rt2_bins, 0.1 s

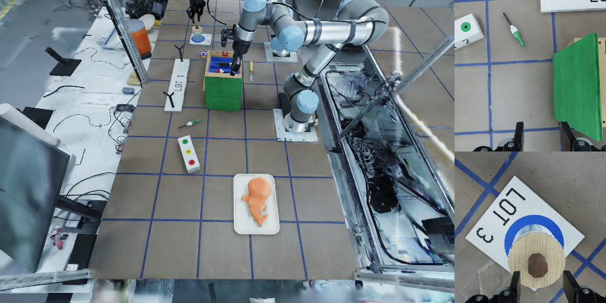R 687 -521 147, 1 0 -100, 77 63 1, 44. L 413 325 371, 22 0 -98, -3 -100 -1, 40. Camera 455 1131 1014, -2 -48 -87, -100 -1 3

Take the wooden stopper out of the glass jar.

0 127 128 126 128 128 126 122 128 128 128 128 128 128 135
